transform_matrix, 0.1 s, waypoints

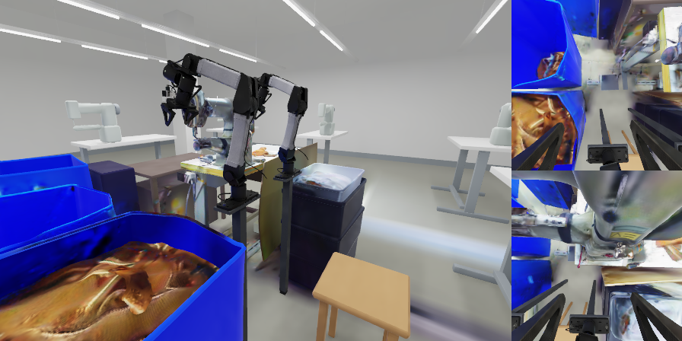R 277 -269 322, 49 1 -87, 2 -100 0, 92. L 283 276 320, 48 0 -88, 0 -100 0, 92. Camera -524 910 369, 53 -81 -26, -84 -55 0
right matrix: 0.869 0.020 0.495 0.277 0.016 -1.000 0.011 -0.269 0.495 -0.001 -0.869 0.322; gripper: 0.092
left matrix: 0.875 -0.005 0.483 0.283 -0.006 -1.000 0.001 0.276 0.483 -0.004 -0.875 0.320; gripper: 0.092

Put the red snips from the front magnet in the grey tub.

right matrix: 0.852 0.004 0.523 0.276 -0.005 -1.000 0.016 -0.271 0.523 -0.016 -0.852 0.319
